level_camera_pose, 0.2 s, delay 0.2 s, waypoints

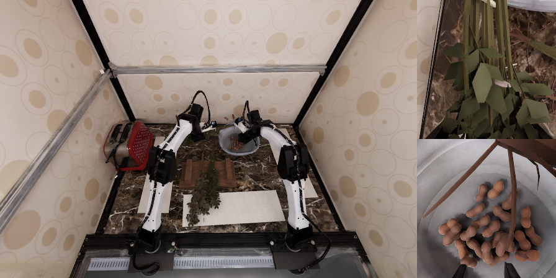R 206 807 673, -29 87 40, 78 -3 62, 34. L -53 755 665, 15 89 44, 28 39 -88, 71. Camera 896, 0 77 64, 100 0 0
R552702418471587540578497562034 L487689416515589544528539412071

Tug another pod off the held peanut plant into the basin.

R561689424457579544530466589034 L487692415507592539528536411031
